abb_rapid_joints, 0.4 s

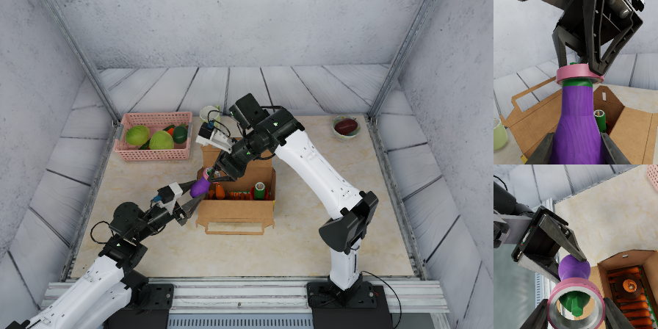R joints 41 109 125 -77 -42 -19, 247 58 329, -15 74 -66, 91 -15 -38, 47. L joints -26 39 18 24 26 8, 225 107 279, 60 -80 6, -78 -60 -17, 41. Camera -140 -36 950, 55 1 -83, 0 -100 -2
T_ROB_R: MoveAbsJ [41.1,108.7,124.8,-76.7,-41.6,-19.1], vmax, fine, tool0;
T_ROB_R: g_MoveTo 47.2;
T_ROB_L: MoveAbsJ [-26.5,38.5,18.0,24.3,26.4,8.0], vmax, fine, tool0;
T_ROB_L: g_MoveTo 40.7;

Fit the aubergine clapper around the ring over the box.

T_ROB_R: MoveAbsJ [43.5,105.2,115.7,-66.7,-40.3,-16.0], vmax, fine, tool0;
T_ROB_R: g_MoveTo 3.2;
T_ROB_L: MoveAbsJ [-26.5,38.3,18.0,24.1,25.9,8.1], vmax, fine, tool0;
T_ROB_L: g_MoveTo 0.0;
